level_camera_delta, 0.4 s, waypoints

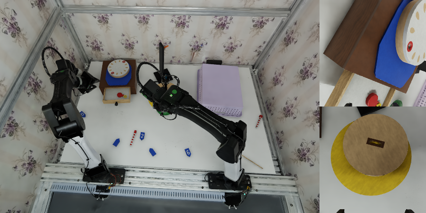R 19 710 449, 4 79 61, 100 -1 -5, 55. L -358 797 613, 40 75 52, 58 -65 49, 35. Camera 950, -1 86 50, 100 1 0

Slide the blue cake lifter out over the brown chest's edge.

R500500500500500500501 L505524517496485491555
